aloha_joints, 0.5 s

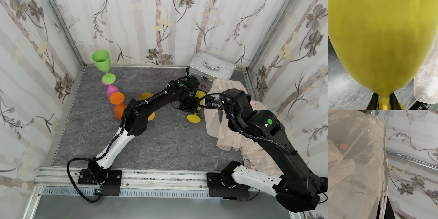R joints 42 54 79 -67 54 -62, 234 -275 376, 85 -33 -42, 45 4 89, 5. L joints -48 145 135 -56 24 -39, 341 -160 81, -7 -53 -85, -22 -82 53, 15. Camera -190 9 951, 53 0 -85, 2 -100 1
[-0.835, 2.534, 2.356, -0.982, 0.425, -0.678, 0.16, 0.736, 0.949, 1.380, -1.176, 0.948, -1.090, 0.06]

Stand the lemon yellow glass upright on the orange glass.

[-0.805, 2.161, 1.924, -0.757, 0.344, -0.579, 0.00, 0.736, 0.949, 1.380, -1.176, 0.948, -1.090, 0.00]
